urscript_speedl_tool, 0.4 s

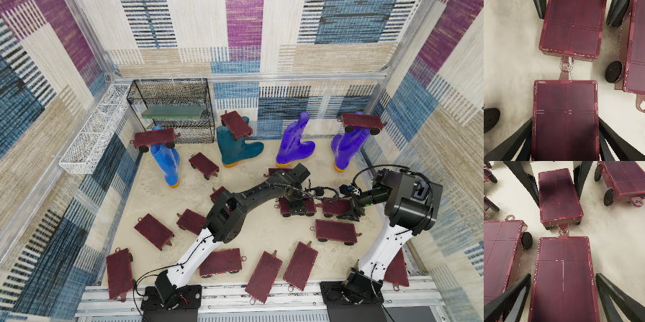R 393 838 429, -73 68 6, 13 5 99, 92. L 241 842 439, 50 87 2, 3 0 -100, 75. Camera 879, -1 78 63, 100 2 0

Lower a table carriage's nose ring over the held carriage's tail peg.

speedl(in_tool([0.009, 0.001, -0.008, -0.01, 0.00, -0.01]), a=5) # right
rq_move(0) # right
speedl(in_tool([-0.006, 0.002, 0.001, -0.01, -0.01, 0.00]), a=5) # left
rq_move(0) # left
